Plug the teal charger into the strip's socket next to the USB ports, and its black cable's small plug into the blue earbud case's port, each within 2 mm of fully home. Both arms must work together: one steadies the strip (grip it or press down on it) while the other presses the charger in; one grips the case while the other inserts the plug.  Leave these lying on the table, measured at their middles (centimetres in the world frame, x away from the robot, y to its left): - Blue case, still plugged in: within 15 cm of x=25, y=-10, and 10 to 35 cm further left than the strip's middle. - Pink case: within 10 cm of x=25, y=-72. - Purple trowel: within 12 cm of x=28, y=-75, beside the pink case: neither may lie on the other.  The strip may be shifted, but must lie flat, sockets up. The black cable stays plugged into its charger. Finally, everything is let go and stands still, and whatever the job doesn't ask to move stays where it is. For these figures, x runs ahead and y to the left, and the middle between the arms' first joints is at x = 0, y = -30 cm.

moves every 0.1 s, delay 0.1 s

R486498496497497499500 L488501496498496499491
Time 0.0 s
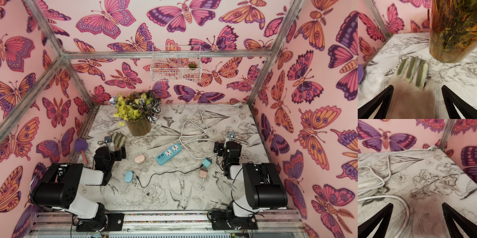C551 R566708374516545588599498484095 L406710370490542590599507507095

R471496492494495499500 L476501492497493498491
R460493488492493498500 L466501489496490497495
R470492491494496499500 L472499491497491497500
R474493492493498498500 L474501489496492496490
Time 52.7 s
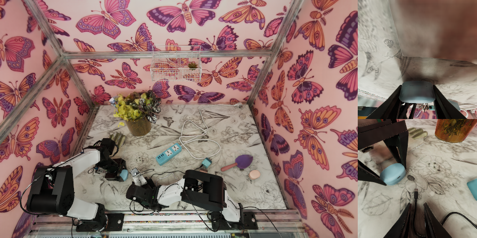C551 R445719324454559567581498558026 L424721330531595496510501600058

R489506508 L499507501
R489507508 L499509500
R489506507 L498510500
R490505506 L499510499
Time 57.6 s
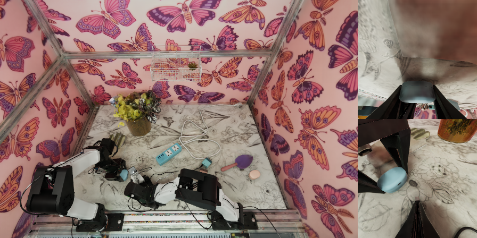C551 R441722326453558566581499558007 L424721330531595496509501600058

R502502500 L499509498
R502502499 L499509499
R502502500 L499509498
R502502500 L499509498
R502502500 L499509498
R502502499 L499509499
R502502499 L499509498
R502502499 L499510498
R502502500 L499509498
R502502500 L499509498
R502502500 L499509498
R502502499 L499509498
R502502499 L499510498
R502502499 L499510498
R502502500 L499509498
R502495500499499498494 L499509498
R502489500500498498494 L499509498
R502483500500495498494 L499509498
R501478500500493498494 L499509498
R500476501500487499494 L499509498
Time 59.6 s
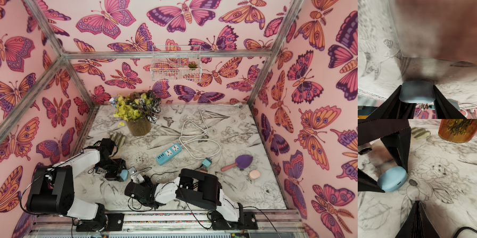C551 R442722326453559565580498560007 L424721330531595496509501600058

R497473501501483501494 L499509498
R494472502502478503494 L499509499
R490471501503475505494 L499510498
R486470500504472507494 L499509498
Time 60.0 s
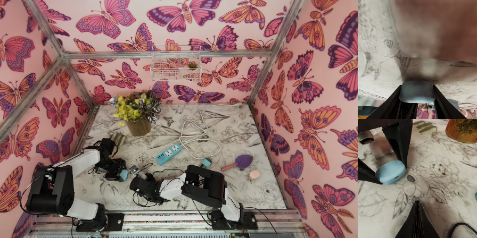C551 R445722327448564557571495571007 L424721330531595496509501600058

R484470499504470507494 L499509498
R483470498505470508494 L499509498
R483471498505469508494 L499509498
R484473496505469508494 L499509498
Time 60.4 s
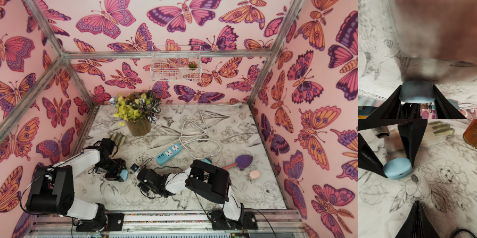C551 R445722328435565539549496587007 L424721330531595496509501600058

R485474496505469508494 L499509498
R485476495505471508494 L499510498
R484477495505472508494 L499509498
R481478495505477508494 L499509498
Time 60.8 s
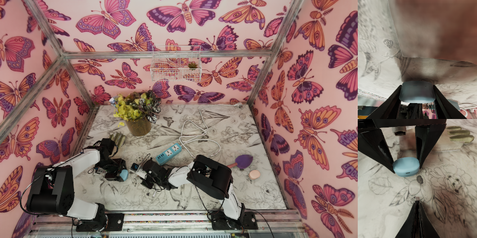C551 R445721328427564524529496596007 L424721330531595496509501600058

R479479497504482507494 L499509498
R477481498504488507494 L499509498
R478482499503492506494 L499509498
R481483500502495505494 L499509499
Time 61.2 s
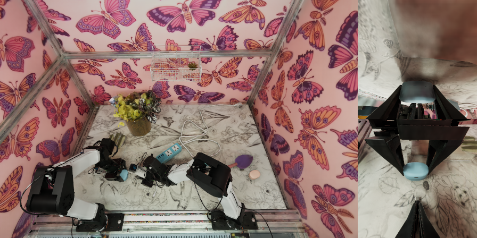C551 R441720327423562513514496599007 L424721330531595496509501600058

R481483502502497505494 L499509498
R481483502502497505494 L499509498
R482484502502498505494 L499509498
R484484501502498505494 L499509498
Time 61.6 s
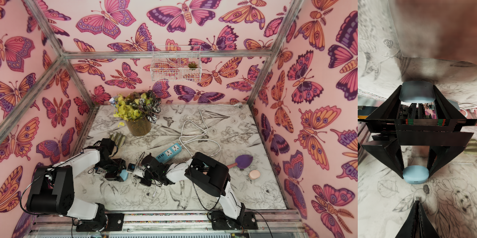C551 R439720328423562513513496599007 L424721330531595496509501600058

R486484500502498505494 L499509498
R487483500502498505494 L499509498
R487483500502498505494 L499509498
R487483500502498505494 L499510498
R487483501502498505494 L499509498
R487483501503498505494 L499509498
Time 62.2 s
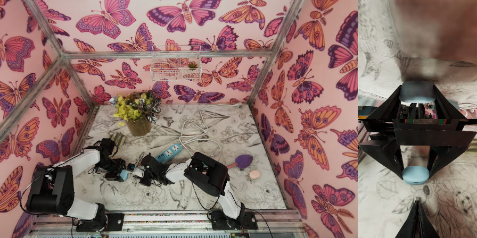C551 R439720328423562513513496599007 L424721330531595496509501600058

R488485500502498505494 L499509498
R491488499502498504494 L499509498
R491488500502498504494 L499509499
R492488500502498504494 L499509498
